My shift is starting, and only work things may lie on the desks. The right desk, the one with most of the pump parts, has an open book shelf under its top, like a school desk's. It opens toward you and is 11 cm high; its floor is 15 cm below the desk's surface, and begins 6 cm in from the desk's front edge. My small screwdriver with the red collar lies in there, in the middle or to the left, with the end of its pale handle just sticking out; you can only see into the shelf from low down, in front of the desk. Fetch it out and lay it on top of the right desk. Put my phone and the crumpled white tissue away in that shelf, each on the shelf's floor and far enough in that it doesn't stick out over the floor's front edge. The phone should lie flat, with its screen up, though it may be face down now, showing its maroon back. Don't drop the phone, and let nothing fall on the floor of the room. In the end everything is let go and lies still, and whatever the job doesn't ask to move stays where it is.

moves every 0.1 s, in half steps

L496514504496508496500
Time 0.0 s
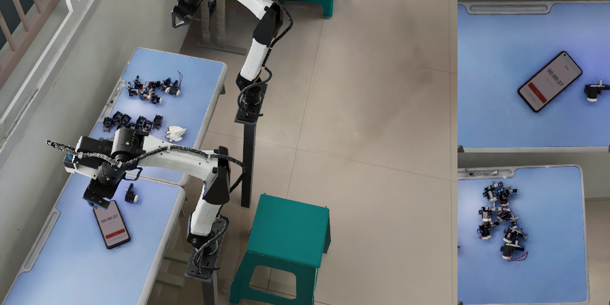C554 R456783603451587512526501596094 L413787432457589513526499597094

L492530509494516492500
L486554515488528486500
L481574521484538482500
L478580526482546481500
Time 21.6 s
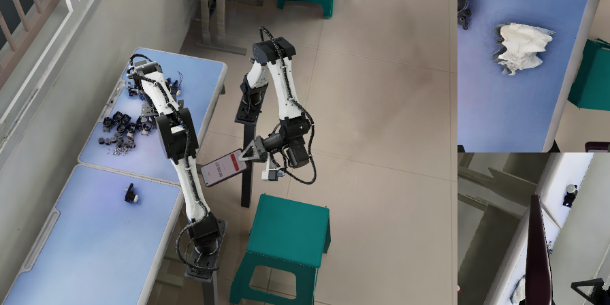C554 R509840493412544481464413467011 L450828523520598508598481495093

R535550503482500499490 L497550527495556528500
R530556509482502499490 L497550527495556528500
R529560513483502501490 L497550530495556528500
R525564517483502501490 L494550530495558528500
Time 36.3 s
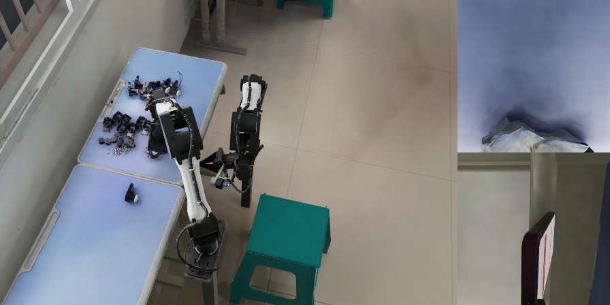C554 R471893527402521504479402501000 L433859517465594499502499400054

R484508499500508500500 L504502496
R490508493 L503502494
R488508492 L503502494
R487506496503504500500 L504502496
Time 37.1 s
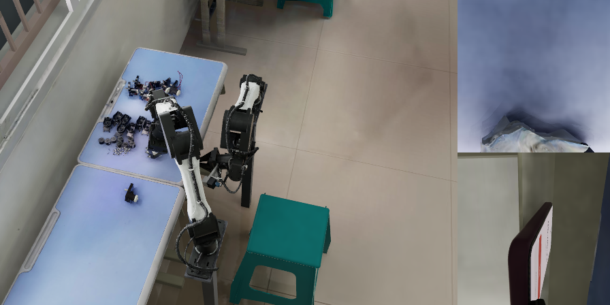C554 R466893528403520512481402503000 L433859517465594499502499400054

R483510495500506500500 L503502494
R483510495500506497500 L503502494
R483510495499506499500 L504502496
R483510495499506499500 L504502496
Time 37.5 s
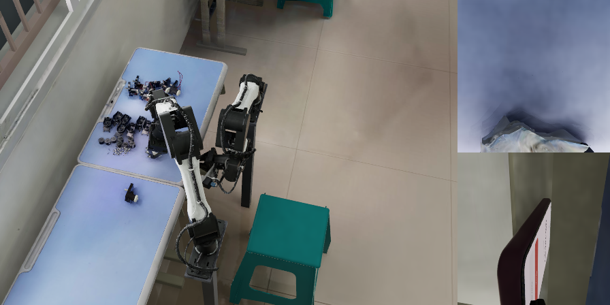C554 R463893529403519516481402503000 L433859517465594499502499400054

R481510494500506497500 L503502494
R481510494 L504502496
R479512494500504497500 L504502496
R480512489498504496500 L503502494
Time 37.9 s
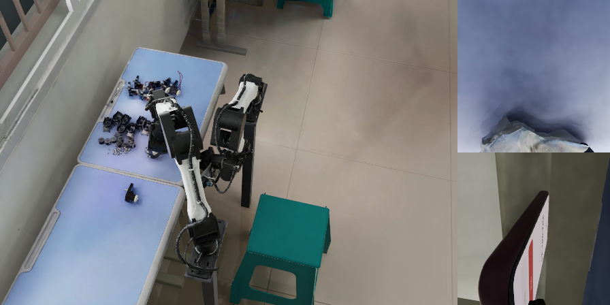C554 R460892531404518521482402503000 L433859517465594499502499400054

R481514488497504497500 L504502496
R481514488497504497500 L503502494
R481514491 L503502494
R480514492498504496500 L504502496
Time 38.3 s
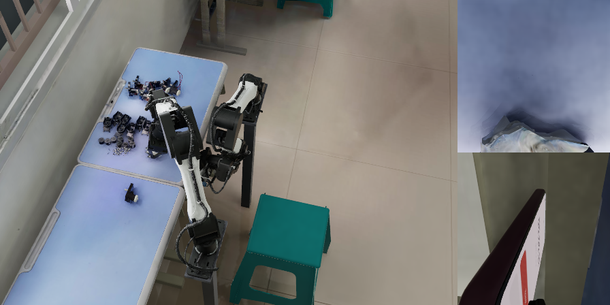C554 R458892532405517525484401504000 L433859517465594499502499400054

R480516492498504496500 L504502496
R480516489498504496500 L504502496
R485518489500500494500 L503502494
R491518489501498493500 L503502494
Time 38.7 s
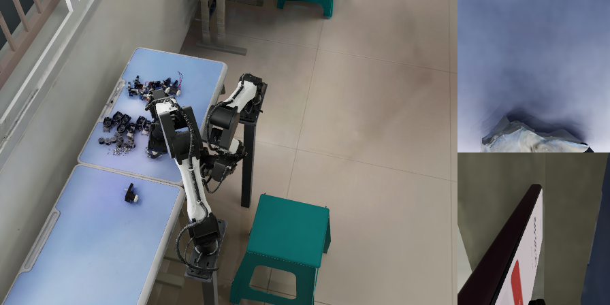C554 R455891533405516528485401505000 L433859517465594499502499400054

R501518484500494492500 L503502494
R508520483500490492500 L504502496
R513520482500488492500 L503502494
R518520478500486492500 L504502496
R520520478497486492500 L504502496
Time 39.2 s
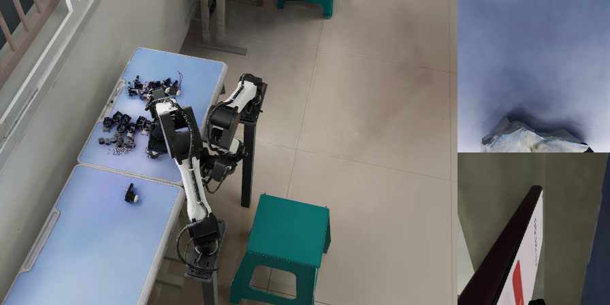C554 R456891532405516528485401505000 L433859517465594499502499400053

R525518479500484492500 L503502494
R526518486500486492500 L504502496
R526518489500486492500 L504502496
R526516489498486493500 L503502494
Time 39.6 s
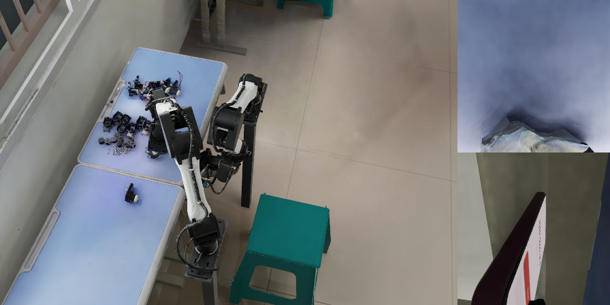C554 R459892530404517522484401504000 L433859517465594499502499400053

R525516488498486493500 L504502496
R525516488498486493500 L504502496
R525516488498488493500 L504502496
R526516489498488493500 L503502494
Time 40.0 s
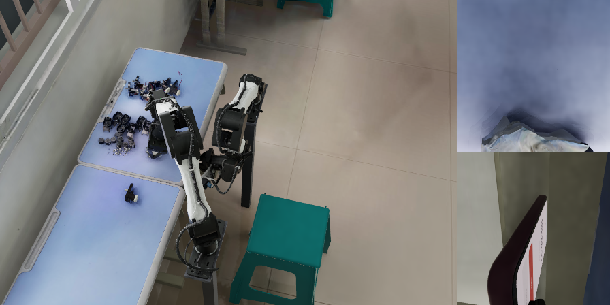C554 R461892529403517518483402504000 L433859517465594499502499400053

R526516489498488493500 L503502494
R527514492500486494500 L504502496
R520514494500490494500 L504502496
R514514494500492494500 L503502494
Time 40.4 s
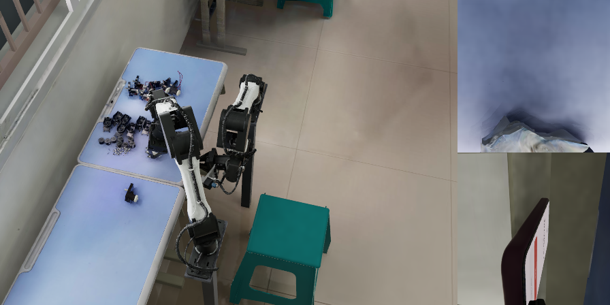C554 R464892528403518515482402503000 L433859517465594499502499400053

R508514494500494494500 L503502494
R508514494500494494500 L504502496
R508514494500494494500 L503502494
R508514494500494494500 L503502494
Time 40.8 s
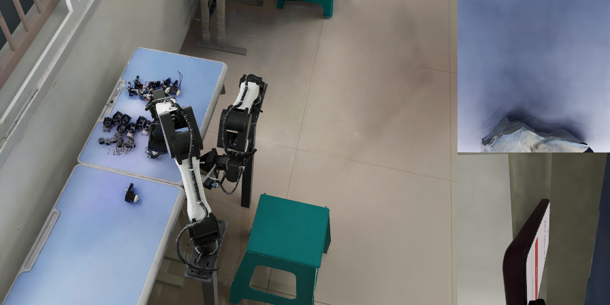C554 R464892528403518514482402503000 L433859517465594499502499400053

R508512497500496494500 L504502496
R506510500 L503502494
R504510501 L504502496
R503508500 L504502496
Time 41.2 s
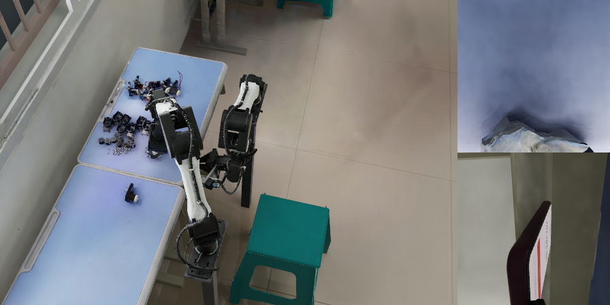C554 R465893528403519513482402505000 L433859517465594499502499400053

R503508500 L504502496
R501508501 L504502496
R500508500 L504502496
R500508500 L503502494
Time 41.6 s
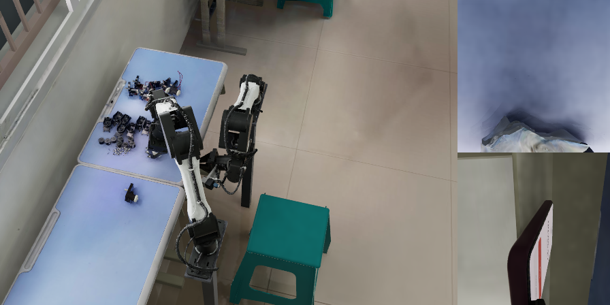C554 R465893528403519513482402505000 L433859517465594499502499400053

R500508500 L504502496
R513506495503492497500 L504502496
R524502492503488497500 L504502496
R529502492503486497500 L504502496
R528502493501486496500 L503502494
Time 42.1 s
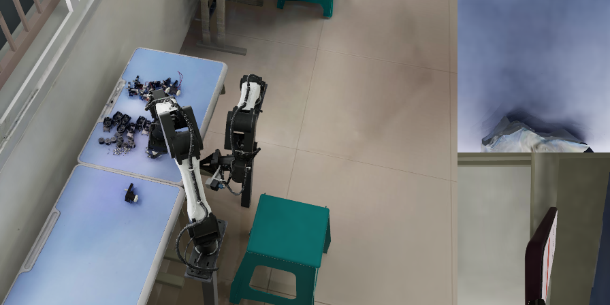C554 R469894526403522506478402501000 L433859517465594499502499400053

R518496501500492500500 L503502494
R514490502497494503500 L504502496
R514490499497496506500 L504502496
R511488500496496507500 L503502494
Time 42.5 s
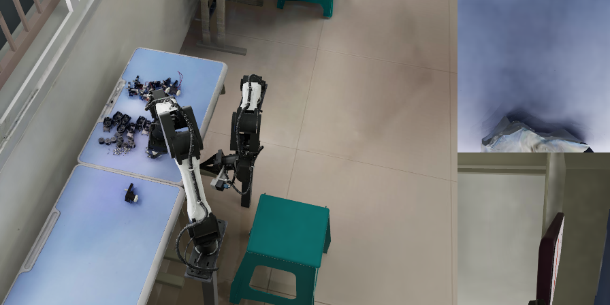C554 R472895525403525501475403499000 L433859517465594499502499400053

R506492503496500507500 L504502496
R500494506498502509500 L504502496
R497492506496504507500 L504502496
R496488502495504509500 L504502496
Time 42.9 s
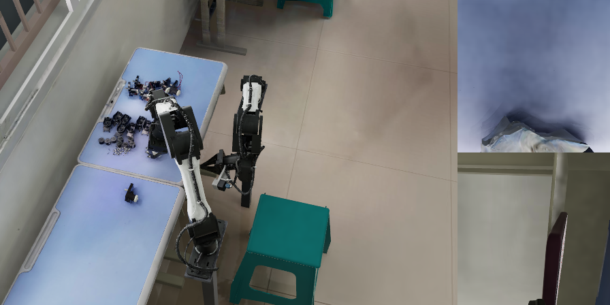C554 R473896526403525500475403498000 L433859517465594499502499400053

R496486499495502509500 L503502494
R496486496495502509500 L503502494
R496486499495502509500 L504502496
R496484496495502509500 L503502494
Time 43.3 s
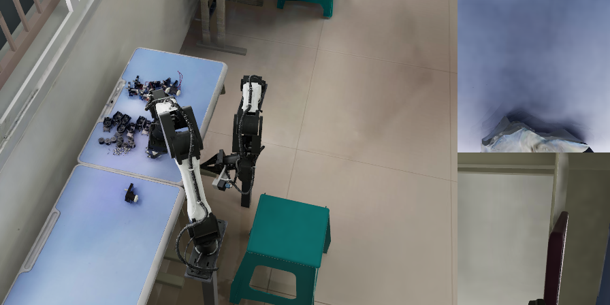C554 R473896526403525500475403499000 L433859517465594499502499400053

R496484496495502509500 L503502494
R497486500498502509500 L504502496
R497488503499502507500 L503502494
R499492504 L503502494
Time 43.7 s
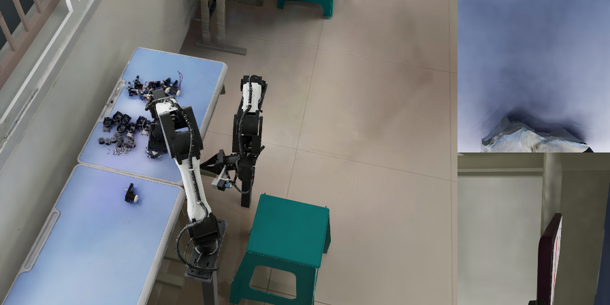C554 R472895525402522500478402501000 L433859517465594499502499400053

R499496504 L504502496
L503502494
L504502496
L504502496
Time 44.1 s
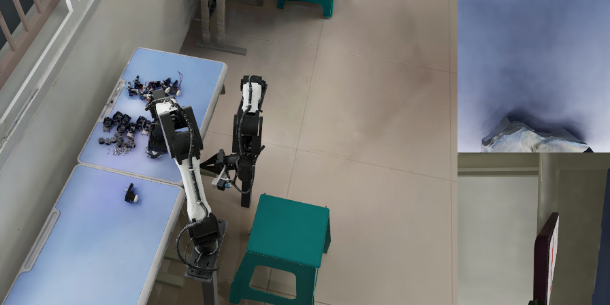C554 R472894525402521500479402501000 L433859517465594499502499400053

L504502496
L503502494
L503502494
L504502496
R494502500501504499500 L504502496
R489500503500506500500 L504502496
R485500502500508500500 L504502496
R480500504500510500500 L504502496
R477500501500510500500 L504502496
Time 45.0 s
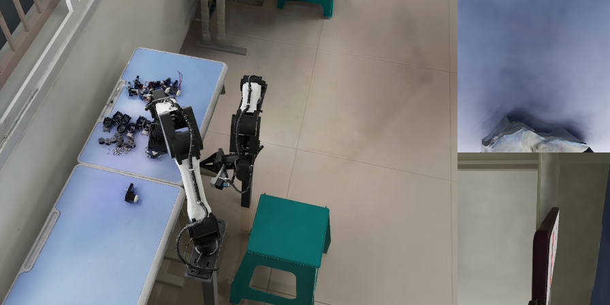C554 R471894527402521503479402501000 L433859517465594499502499400053

R477500498500510500500 L503502494
R477500492497510500500 L503502494
R477500490496510502500 L504502496
R475500488496510502500 L504502496
